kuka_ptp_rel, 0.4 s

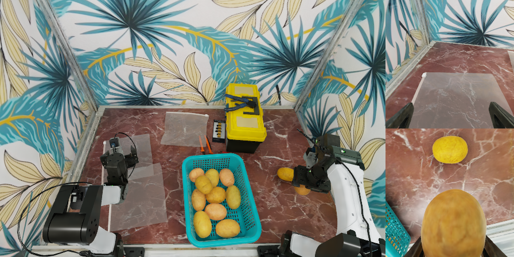R joints -19 67 66 -79 0 -2, 196 -367 175, 13 -4 -99, -27 -96 0, 61. L joints -1 87 22 48 -16 -4, 389 342 113, 92 25 -30, 26 -97 -1, 93. Camera -120 49 895, 63 -2 -78, -2 -100 2

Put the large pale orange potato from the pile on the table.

R: PTP_REL {A1 -15.63, A2 7.90, A3 -10.75, A4 15.38, A5 0.57, A6 -5.16}
R: GRIP(20.4)
